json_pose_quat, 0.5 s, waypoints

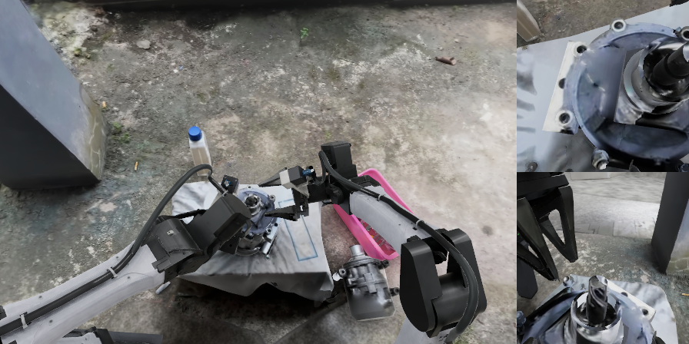R 343 -21 407, -18 97 -17, 98 19 5, 67. L 283 69 401, 55 -15 -82, -26 -97 0, 30. Camera 37 -3 1085, 49 1 -87, 6 -100 2
{"right": {"position": [0.343, -0.021, 0.407], "rotation": [0.484, -0.472, -0.602, -0.425], "gripper": 0.067}, "left": {"position": [0.283, 0.069, 0.401], "rotation": [0.038, 0.946, -0.124, 0.296], "gripper": 0.030}}

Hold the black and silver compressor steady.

{"right": {"position": [0.333, 0.010, 0.411], "rotation": [0.492, -0.488, -0.592, -0.412], "gripper": 0.068}, "left": {"position": [0.287, 0.069, 0.378], "rotation": [0.032, 0.949, -0.125, 0.289]}}
